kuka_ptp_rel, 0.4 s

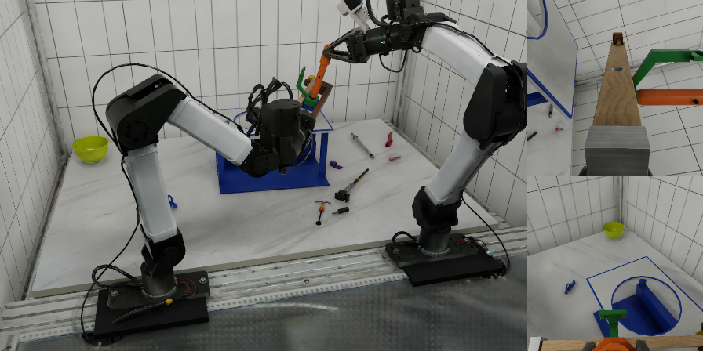R joints 9 67 80 -38 -48 -18, 289 -134 397, 49 83 -28, 86 -51 -1, 23. L joints -75 84 42 43 -46 -74, 220 -56 263, 87 -49 0, -13 -22 97, 24. Camera -759 259 685, 85 -19 -49, -22 -98 0

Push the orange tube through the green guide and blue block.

R: PTP_REL {A1 0.68, A2 -0.51, A3 -2.63, A4 2.29, A5 0.61, A6 0.39}
R: GRIP(0.0)
L: GRIP(0.0)
